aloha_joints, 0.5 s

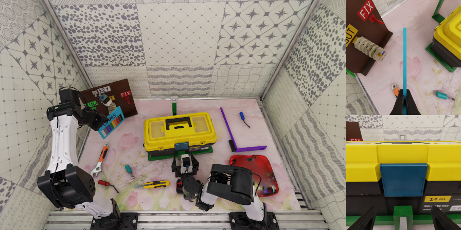R joints 71 118 32 86 64 1, 260 -5 106, 99 13 -2, 13 -99 0, 79. L joints 19 92 98 -69 25 50, 373 355 264, 52 -29 -80, -58 -81 -9, 4. Camera -107 29 895, 62 2 -78, 0 -100 -2
[0.324, 1.606, 1.704, -1.198, 0.436, 0.878, 0.04, 1.246, 2.063, 0.559, 1.495, 1.112, 0.013, 0.85]

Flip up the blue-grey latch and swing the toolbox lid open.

[0.346, 1.659, 1.724, -1.266, 0.473, 0.871, 0.00, 1.247, 2.065, 0.559, 1.495, 1.113, 0.011, 0.84]
